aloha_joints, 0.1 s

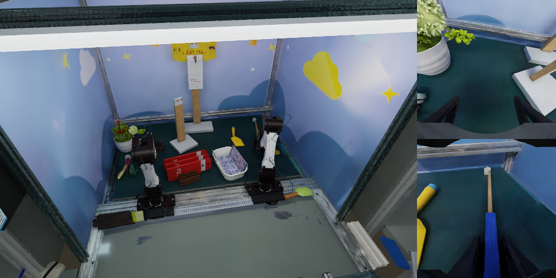R joints -15 113 29 55 -3 -2, 408 -404 14, 86 -19 -47, -21 -98 0, 45. L joints 2 82 24 30 -1 -7, 377 317 94, 89 4 -46, 11 -99 11, 93. Camera -795 143 1051, 77 -12 -62, -15 -99 0
[0.030, 1.426, 0.414, 0.518, -0.016, -0.131, 1.00, -0.270, 1.977, 0.510, 0.960, -0.056, -0.034, 0.48]

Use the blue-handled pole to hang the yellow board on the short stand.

[0.030, 1.426, 0.414, 0.518, -0.016, -0.131, 1.00, -0.266, 1.978, 0.509, 0.963, -0.052, -0.033, 0.42]
